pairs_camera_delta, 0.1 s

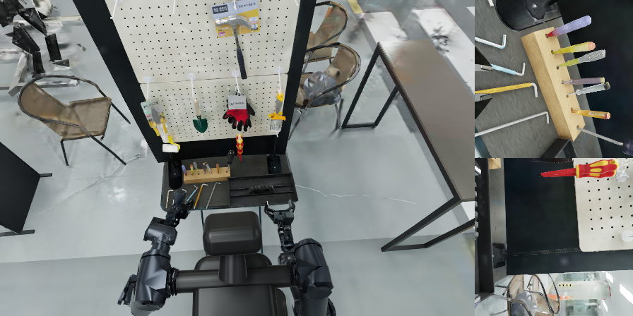R 200 203 1415, -11 -81 58, 99 -6 10, 107. L -254 226 1480, 25 -30 92, 94 31 -15, 24. Camera 1448, -3 -55 -84

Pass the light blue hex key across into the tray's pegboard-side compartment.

L: position x=-6 y=-19 z=+25 rotation rx=-7.6 ry=+0.3 rz=+4.8 grip=-1
